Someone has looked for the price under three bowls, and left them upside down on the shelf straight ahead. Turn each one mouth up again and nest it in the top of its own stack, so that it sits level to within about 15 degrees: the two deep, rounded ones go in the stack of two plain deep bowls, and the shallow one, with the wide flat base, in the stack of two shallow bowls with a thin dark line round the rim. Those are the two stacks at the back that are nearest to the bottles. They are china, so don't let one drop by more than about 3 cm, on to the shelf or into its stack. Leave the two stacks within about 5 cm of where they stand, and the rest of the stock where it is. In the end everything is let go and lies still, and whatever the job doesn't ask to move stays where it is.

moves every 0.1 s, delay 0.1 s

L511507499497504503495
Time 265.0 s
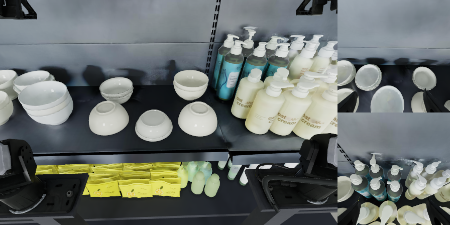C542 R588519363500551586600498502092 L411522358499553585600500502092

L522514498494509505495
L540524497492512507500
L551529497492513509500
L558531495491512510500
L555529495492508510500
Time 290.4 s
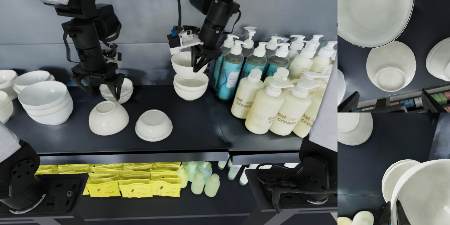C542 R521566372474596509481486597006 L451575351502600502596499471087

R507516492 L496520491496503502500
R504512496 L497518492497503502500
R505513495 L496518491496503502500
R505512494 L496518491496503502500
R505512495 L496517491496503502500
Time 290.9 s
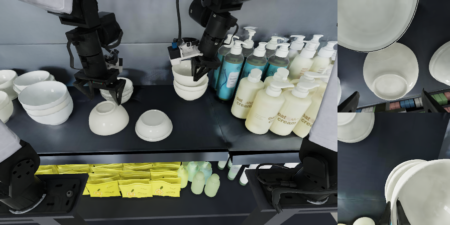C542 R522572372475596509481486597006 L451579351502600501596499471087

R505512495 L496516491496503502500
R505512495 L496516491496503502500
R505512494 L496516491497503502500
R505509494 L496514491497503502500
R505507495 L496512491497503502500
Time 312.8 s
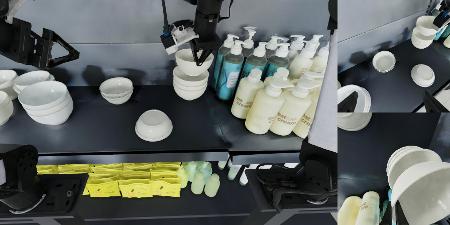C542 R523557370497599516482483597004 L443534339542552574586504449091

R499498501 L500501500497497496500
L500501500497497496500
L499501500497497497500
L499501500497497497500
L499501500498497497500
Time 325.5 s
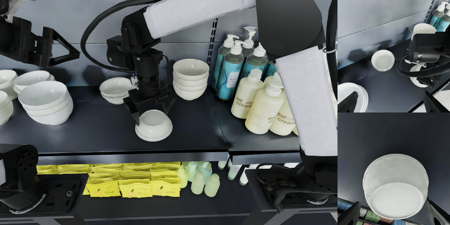C542 R487587342501600499585499552091 L443534339542553574587500451091

R502501502
R502501502
R502500502
R502500502
R502500502
R502500502
R502500502
R501500502
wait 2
R499498500500500501460
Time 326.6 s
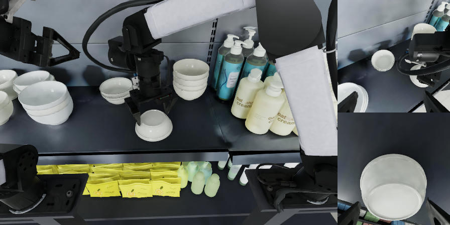C542 R488587342502600499585499552091 L443534339542553574587500451091

R500497500500500501460
R500498500500500500460
R500498500500501500460
R500497500500501500460
R500497500500501500460
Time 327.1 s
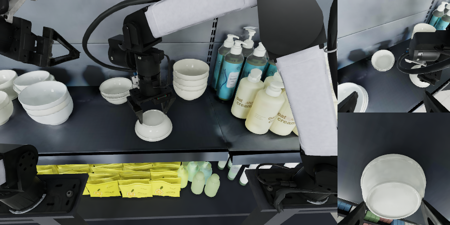C542 R488586343501600499585500553077 L443534339542553574587500451091

R500495500
R500494500
R499493500
R499492500
R499492500
R499492501
R499492501
R499492501
R499492501
R499492501
R497492501
R496493502
R495493503
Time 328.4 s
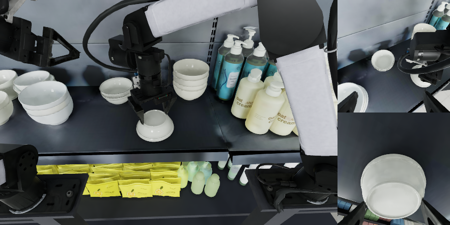C542 R489586342503600498585499553077 L443534339542553574587500451091

R495493502
R494493502
R494493502
R494493503
R495494502
R495494502
R495494502
R495494502
R495494502
R495494502
R495494502
R495495502
R497496501
R498497500
R499498500
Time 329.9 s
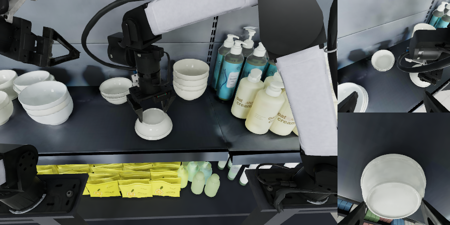C542 R488585343501600499585499552077 L443534339542553574587500451091

R498498500
R499496500 L500500500500500500465
R498494500 L500500500500500500465
R498492500 L500500500500500500483
R498490500
R498489500
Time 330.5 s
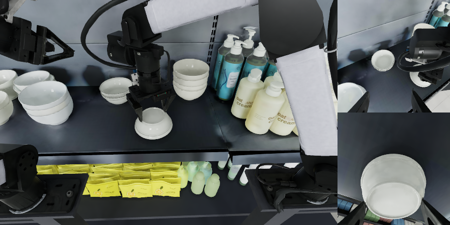C542 R488584343502600499585499552077 L443534339542553574587500451057

R498488500
R498483500
R498480500
R497480500499502506490 L502500500501502498500
R496483501498505511490 L503500500502504497500
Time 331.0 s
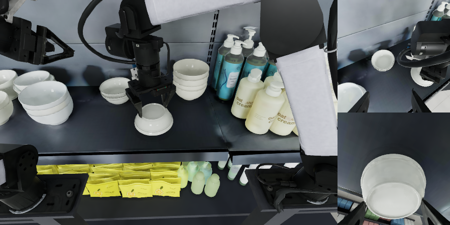C542 R488579343502600499585499552077 L442534339541553574587500451057

R498482500494508517490 L509501499504509495500
R501478498492510522490 L516503498506514494500
R503477494490511524490 L524508496506517492500
R501478491488510526490 L528511494505519492500
R501481488487509526490 L530511493504519491500
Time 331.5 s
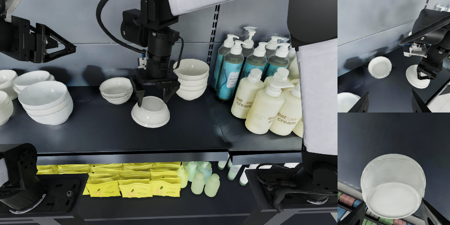C542 R488574347477597496589523540077 L446532340552543574582498443057

R502483486486509526490 L531512493503518491500
R503482485486508526490 L533513492503518491500
R503480485486507527490 L532514491501518491500
R503477486487507528490 L530515491500517491500
R504476485487506528490 L530515491499516491500
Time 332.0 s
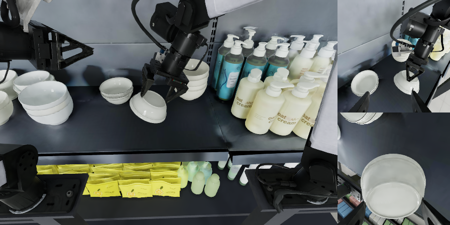C542 R490571348447584492581553524077 L457533340570529565568499427057

R505474484487505528490 L530516491499516491500
R507472484487505528490 L529517491498516491500
R509470484488504529490 L528518492497516492500
R510468484489504529490 L528519492496516493500
R512466484490503528490 L527520492496516493500
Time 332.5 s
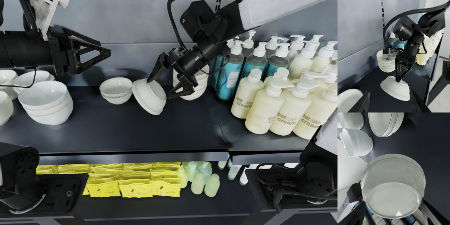C542 R493563350420560497560579511077 L467533340584516551552500415057

R515465483490503527490 L526520491497516494500
R517464484491503527490 L526521490496515494500
R519464485491503526490 L525520490496515495500
R521464486492504524490 L523520490495514496500
R522466487492504522490 L522520491496514496500
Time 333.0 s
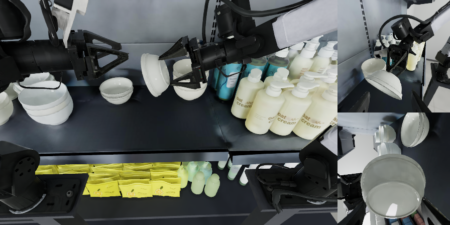C542 R499549352404528508529596505077 L477534339593506536536501407057

R520470489493504519490 L522519490496513496500
R518476490493504517490 L522519491495513497500
R514485490493503513490 L522518492495511499500
R511492491493502510490 L522516493495509499500
R507496491495501507490 L522513493496507499500
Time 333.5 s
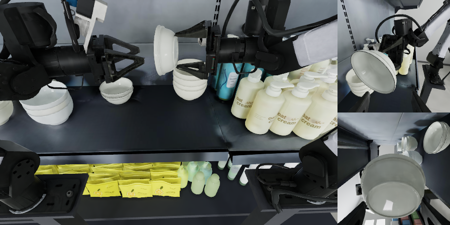C542 R505538352402506517507600501077 L486537339597501523523502403057

R505498492496501506490 L521512496496505499500
R504499492498501504490 L519510499496503500500
R503500493499501503490 L518507501497501500500
R503501493 L514502501
R502499493 L511497502
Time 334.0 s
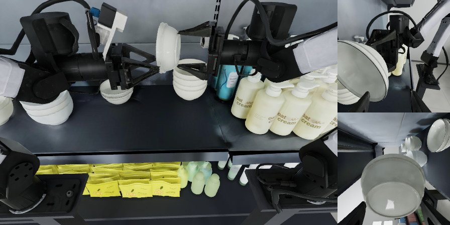C542 R506538352402503519502600497077 L494541338599502516516498401057

R502500492 L507495502
R502499492 L505495501
R502499491 L503495500
R502499491 L503495500
R501499492 L503495499
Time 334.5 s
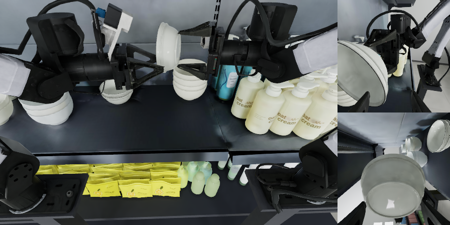C542 R506538352402503519502600496077 L495541339598502517517498402057

R501500492 L503496499
R501499492 L503496499
R501500492 L502496499
R501500491 L502496499
R501500491 L502496498
R501500491 L502496498
R501500491 L502496499
R501500491 L502496499
R501499493 L502496499
R501499496 L502496498
R500499497 L502496498
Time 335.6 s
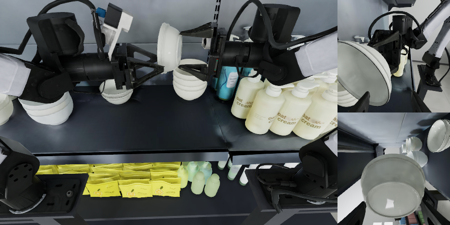C542 R507538351402502520501600498076 L495541339598502518518498402057

R500500497 L502496499
R500500497 L502496499
R500500498 L502496499
R500500498 L502496499
R500500498 L502496499
R500500498 L502497499
R500500498 L502497499
L502497499
L502497499
L502497499
L502494499500500500460
L503491500500500500460
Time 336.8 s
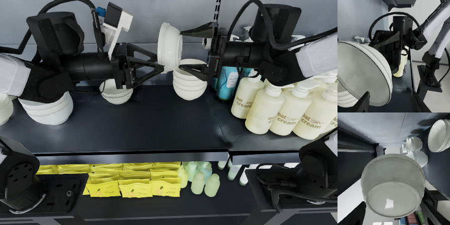C542 R507538351402501520501600498076 L495541339598502517517498402035

L502491499501500499465
L501491498502500498482
L501494497
L501494497
L501494497
L501494497
L501494497
L501494497
L501495497
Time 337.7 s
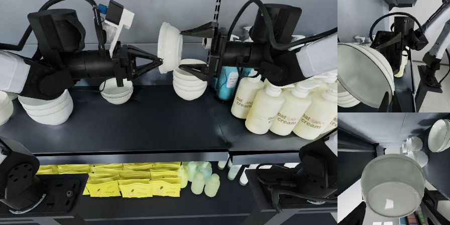C542 R507537351402501520501600498076 L496540340598502518518498402004

L500496498
L500496498
L500496498
L500496498
L501496498
L501496498
L500496498
L500496498
L500496498
L500496498
L500497498
L500497498
L500497498
L500497498
R501501500500500500516 L500497498
R502501500500500500516 L500497498
R510501498500500500514 L500497499
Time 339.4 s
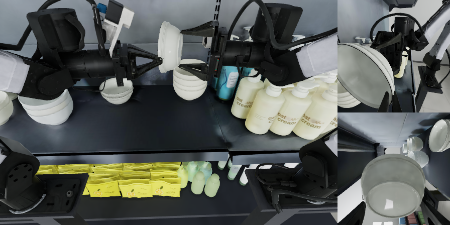C542 R507537351402500520500600499090 L496539339598502518518497402004

R519502496
R520500494501500499500 L495503503503499506497
R515498492503500498500 L491506505505497511497
R511498492505500496500 L483511514511496518497
R511498494507502495500 L477510525519496522497
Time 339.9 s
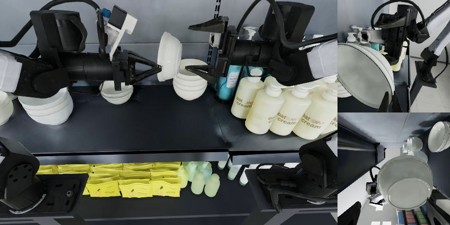C542 R512536349402501520502600501091 L495544338598513518519491402004

R511498497509502494500 L471512532524497526497
R511496499511502494500 L469514532526501528497
R511496501511502494500 L466514533526504530497
R511491502512502494500 L464515534524506532497
R510488503512502493500 L462514533522507534497
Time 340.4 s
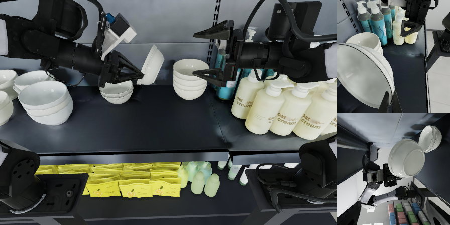C542 R516540347403510522512599505091 L481554347585547525524508403004

R509486503513501493500 L461512533521508535497
R509485504514501494500 L459511533518508536497
R509486504514501493500 L457513532514508537497
R508487503513502493500 L456514531511507537497
R507486504513502492500 L454516531508506538497
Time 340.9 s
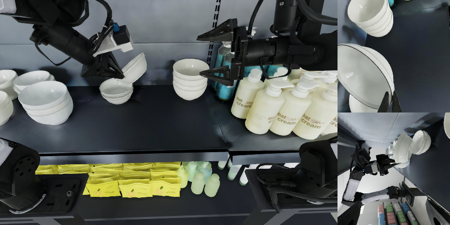C542 R519540347405519523523597513091 L466560357557577529510529405003

R507486505512503493500 L458517528506505536497
R507486506512503493500 L461518525505503534497
R506487506511503494500 L468518518503502529497
R505487506510503494500 L473517513501501526497
R504487506508503496500 L483515508500502520497
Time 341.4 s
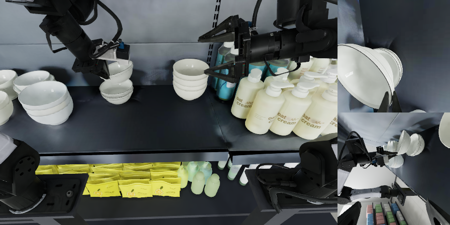C542 R520540346407528526533592522091 L451566366519592534493535407003

R503487505507503497500 L488513506499502516497
R502488504506502498500 L491511504499501512497
R502489504504502498500 L494509503499501509497
R502489503503502499500 L495507503499501506497
R501489503503502500500 L496506502498501504497
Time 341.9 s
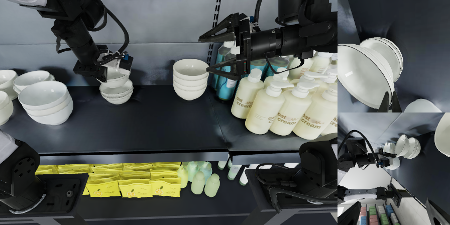C542 R521539347409530528537590525091 L449569367508594534488535407003

R501490502 L497506502498501503497
R501490502 L498506501498502503497
R501489502 L498506501498502502497
R501490502 L498506501498502502497
R501490502 L498506501497502502497
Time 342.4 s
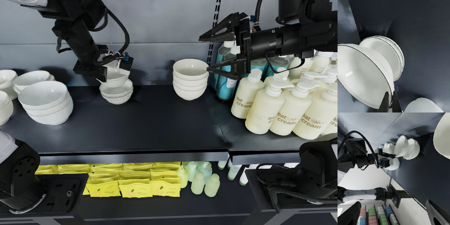C542 R521539347409530529538589525091 L448569367506593535488536407003

R501490502 L498506500497502502497
R501490502 L498506500497502502497
R501490502 L498506500497502502497
R500490501 L498506500497501502497
R500493500 L498506500497502502497
R501497500 L498504500498501502497
L498503500
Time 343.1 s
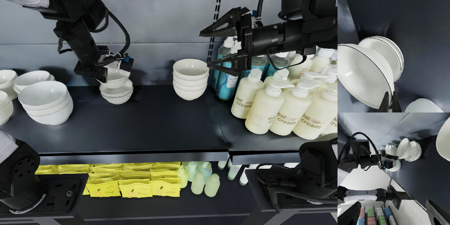C542 R521537348409529530537589527091 L448570368506594534487535407003

L498503500
L498503500
L498503500
L498502500
L498502500
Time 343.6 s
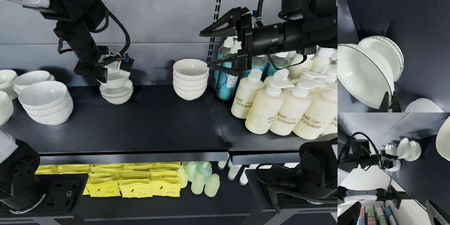C542 R522536348409529530537589527091 L448570367505594534487534407003

hold
hold
hold
hold
L501507502502500501497
L502512503504500500497
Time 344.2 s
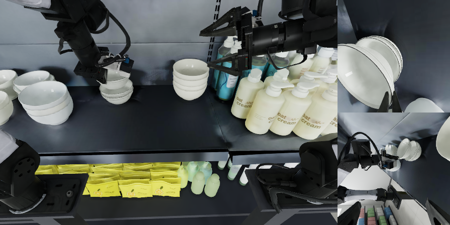C542 R522536348409529530537589527091 L448570368505594533486534407003

L502517502505500501497
L499522492
L497522488497500502497
L497519491
L498519491
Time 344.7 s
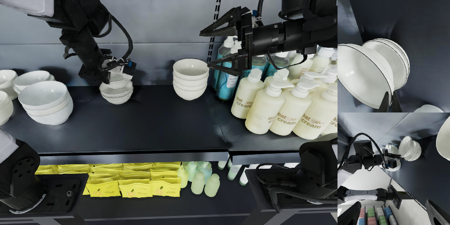C542 R522536348409529530537589527091 L449573371506592540486540410003

L497521490497499501497
L497522490497499501497
L497521490497499501497
L497519490496499501497
L498516490496500501497
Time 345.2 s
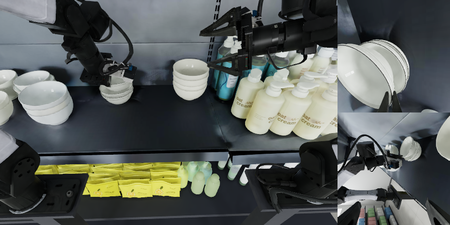C542 R522536348409529530537589527091 L449576371506591540486541410003

L498514491497500501497
L498513491497499501497
L498513491497499501497
L498513491497499501497
L498513491497500501497
L498513491497499501497
L498513490497499501497
L498513490497499501497
L498513490497499501497
L497513491497499501497
L497513491497499500497
L497513491497499500497
L497513490497499501497
L497513490496499501497
L497513491497499501497
L497513491497499501497
L497513491497499501497
L497513491497499501497
L497513490497499500497
L497513490496499500497
